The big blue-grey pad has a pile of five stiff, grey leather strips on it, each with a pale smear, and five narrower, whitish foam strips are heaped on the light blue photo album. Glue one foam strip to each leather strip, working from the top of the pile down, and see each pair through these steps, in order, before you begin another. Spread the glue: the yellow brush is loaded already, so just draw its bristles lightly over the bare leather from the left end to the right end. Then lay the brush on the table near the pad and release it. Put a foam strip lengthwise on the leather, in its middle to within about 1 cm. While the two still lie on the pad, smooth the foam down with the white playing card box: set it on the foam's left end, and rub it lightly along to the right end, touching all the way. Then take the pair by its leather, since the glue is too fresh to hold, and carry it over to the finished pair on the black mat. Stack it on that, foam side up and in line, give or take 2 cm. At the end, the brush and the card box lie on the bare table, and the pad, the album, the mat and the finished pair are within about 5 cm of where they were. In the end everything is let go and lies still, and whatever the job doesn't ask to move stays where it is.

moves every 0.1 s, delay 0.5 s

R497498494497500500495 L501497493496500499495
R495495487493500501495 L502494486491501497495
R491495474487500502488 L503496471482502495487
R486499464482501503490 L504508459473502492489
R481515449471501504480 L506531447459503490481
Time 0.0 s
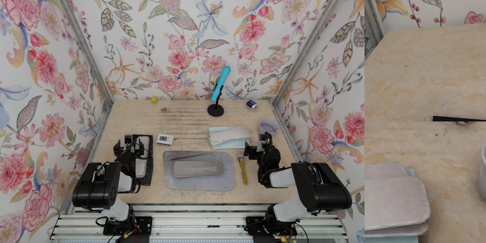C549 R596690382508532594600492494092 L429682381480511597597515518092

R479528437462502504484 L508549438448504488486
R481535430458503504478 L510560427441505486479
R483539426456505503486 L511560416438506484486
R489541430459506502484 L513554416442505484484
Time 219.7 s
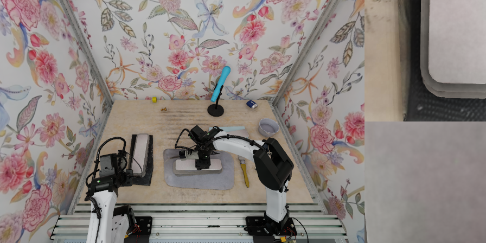C549 R518702356480598500499500600057 L433690335498586551600500504038

R498506501
R497511501
R497515501
R497517501
R498515501
R499514501
R500513500
R501513499497500498500
R501513499497500498500
R501513499497500498500
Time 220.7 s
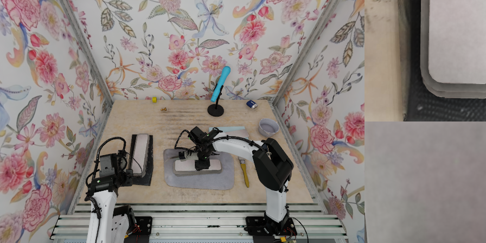C549 R517703356479598501499499600057 L433690335498586551600500504038

R501511499
R500506500
hold
hold
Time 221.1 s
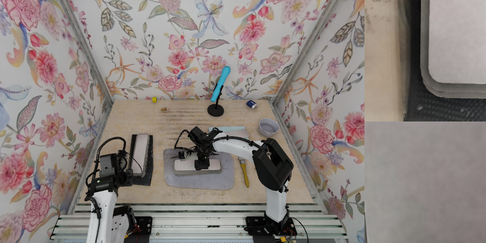C549 R516704356479598501499499600057 L433690335498586551600500504038

hold
R499500500500500501517
R499500500500500501517
R499500500500500500511
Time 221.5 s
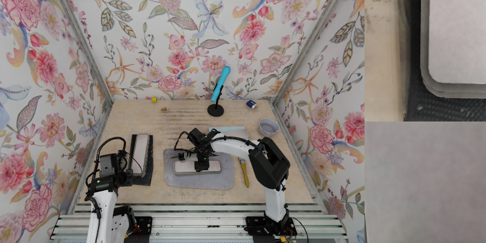C549 R517707356481598499499501600057 L433690335498586551600500504038

hold
hold
hold
hold
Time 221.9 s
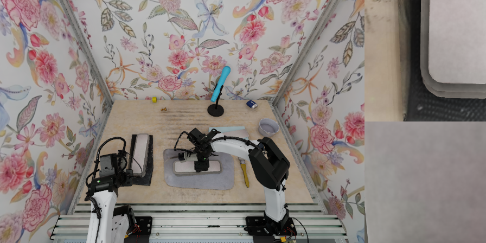C549 R516707356480598499499500600072 L433690335498586551600500504038

hold
R500492500
R500485501
R502467501
R503451501
R521443499502505503500
R538440495503509506500
R562455493503515508500
R575475492503518509500
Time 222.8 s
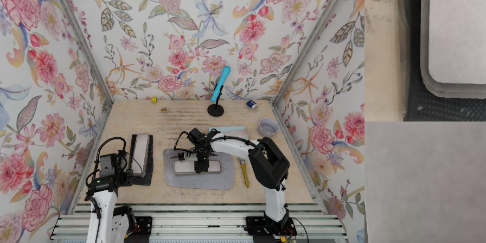C549 R516705356481598499499501600072 L433690335498586551600500504038

R579495492502520509506
R574503494504519510506
R569503499507518512505
R567502501509516513500
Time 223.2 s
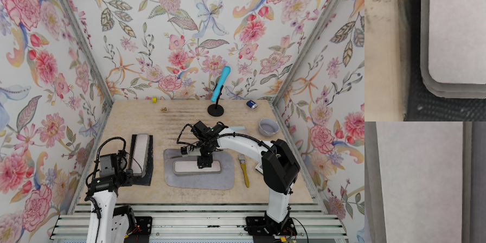C549 R524690356476597504506498600072 L433690335498586551600500504038

R567501502510515513500
R567502502511514512500
R566501500511513511505
R565501498510512511505
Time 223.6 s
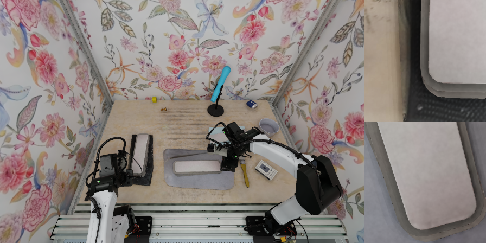C549 R553692352471595509532501595078 L433690335498586551600500504038

R559499498510509510500
R554499498510507509500
R541500496508504508500
R533500497506503507500
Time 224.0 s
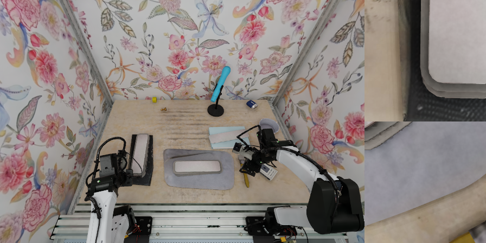C549 R579695351465591523556501583081 L433690335498586551600500504038

R521497498506500505500
R514494500505499503500
R506493501505498502500
R501493501504497501500
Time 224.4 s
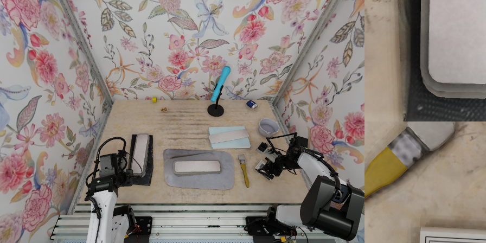C549 R601696350463586536571501571083 L433690335498586551600500504038

R498494501503497501500
R498494500
R498495500
R498495500
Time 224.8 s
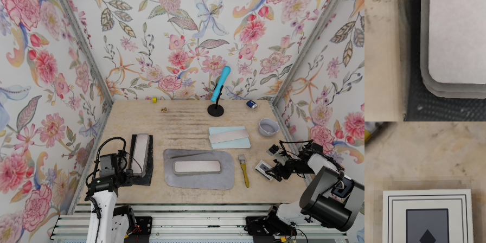C549 R608697350461583540573501568083 L433690335498586551600500504038

R499495500
R499496500
R500497500
hold
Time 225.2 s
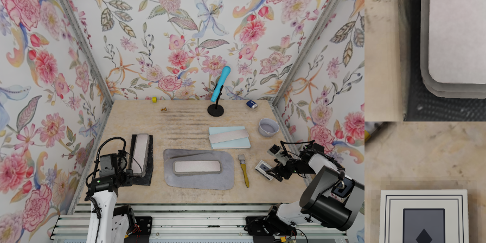C549 R607696350461583540572501570083 L433690335498586551600500504038

hold
hold
hold
R497503503
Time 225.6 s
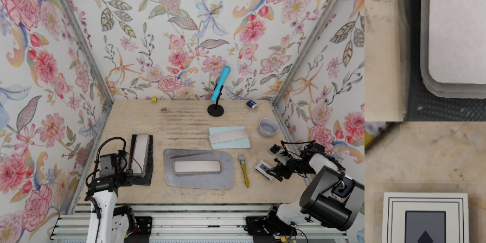C549 R607695350459582540571501570083 L433690335498586551600500504038

R495507506
R490516511
R485525514499502500500
R484532513498503501500
R488535512498504501500
R495530510499504499500
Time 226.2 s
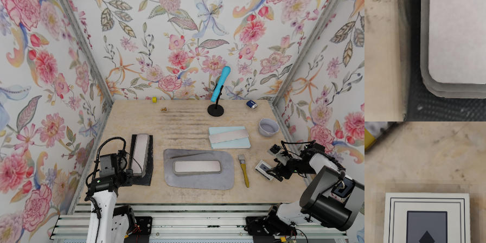C549 R607695350460582541571500570083 L433690335498586551600500504038

R498524509499503499500
R501517506499503498500
R501513502499503498500
R501511499498502498500
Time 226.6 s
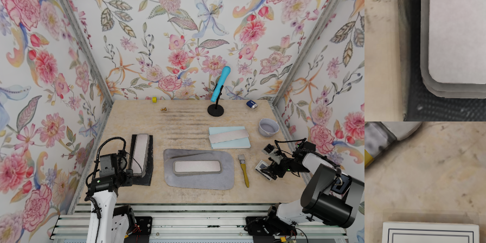C549 R602701354458581540570501571083 L433690335498586551600500504038

R500511497497502499500
R499510496497501499500
R499510496497501499500
R499509496497501499500
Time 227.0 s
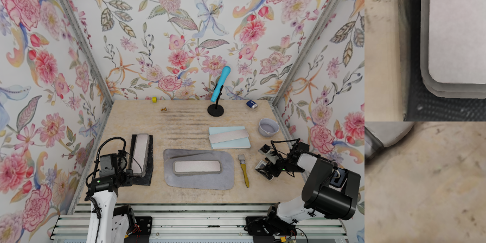C549 R601705357459581543571500570083 L433690335498586551600500504038

R500507497
R501504499
hold
hold
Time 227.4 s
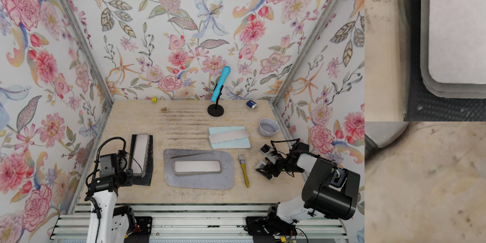C549 R601706357459581542572500570083 L433690335498586551600500504038

hold
hold
R499500500500500500469
R499500500500500500469
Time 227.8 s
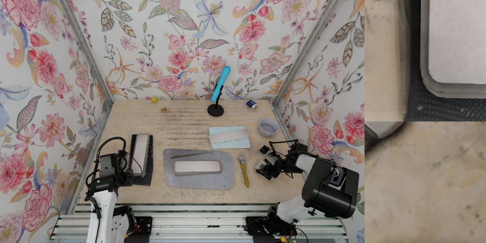C549 R601707356460582541572501569083 L433690335498586551600500504038

R499500500500500500483
R500499500500500500490
R500499500500500500490
R500499500500500500490
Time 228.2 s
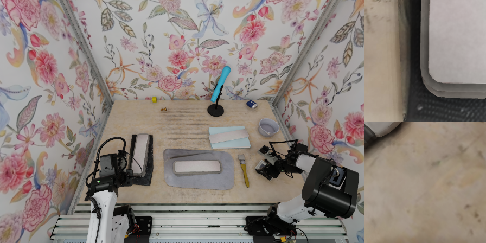C549 R601708356460582541572501569070 L433690335498586551600500504038

hold
hold
hold
hold
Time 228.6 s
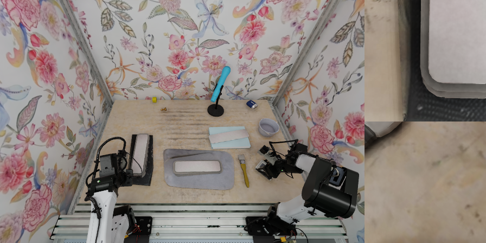C549 R601708356460582541573501569064 L433690335498586551600500504038

R500492501500499500490 L506502499501500500500
R500486501500498499490 L512504499502499500500
R499470501500496498490 L523509498503497500500
R498455502501494497490 L529513498504494500500
R483448504501491495490 L534515499506490500500
R467450501500490495490 L533515501508485501500
R443471497497489496490 L531514503510481501500
R433488495495492496490 L529513506511478500500
R429499498495494496490 L528513508512477500500
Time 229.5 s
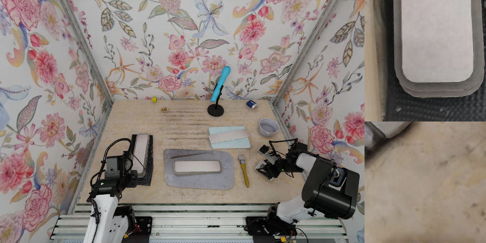C549 R601703356460583539571501570064 L442692334502585552600500496038

R430503501496497495490 L530511510514478499500
R432502506498499494490 L531509510515480498500
R432500511500499494490 L533505512516481496500
R431498517501500495490 L529502513516484494500
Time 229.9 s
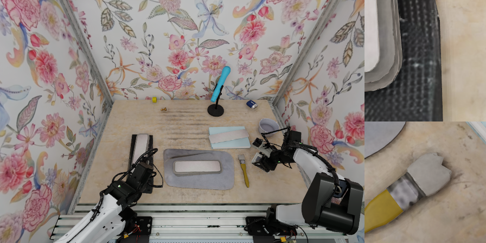C549 R584691357459585532558497582064 L458698331502584554600502495038

R428493522504500496490 L524500514515487493500
R425491523505499497490 L513504512512490495500
R424492521504498497490 L506508510509493497500
R423493520503497497490 L502508508507495498500
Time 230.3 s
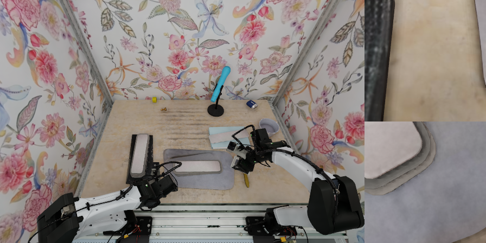C549 R558695353461590519545501589064 L468706329490581557599509506038

R424494518502497496490 L498509506506496500500
R428495514501496496490 L494508503504498502500
R433497510501496495490 L492508501502498504500
R446503508500497495490 L490507498500499504500
